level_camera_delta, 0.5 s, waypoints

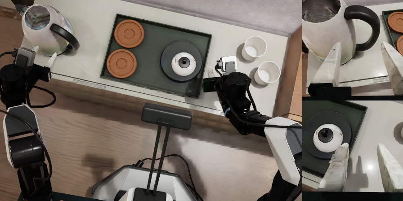R 212 1163 287, -10 63 77, 99 2 11, 41. L -323 1107 321, 32 46 83, 94 -1 -35, 56. Camera 1596, 0 99 16, 100 0 0

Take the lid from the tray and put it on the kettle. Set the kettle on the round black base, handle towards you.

R412534513497490498499 L501502501500501500499
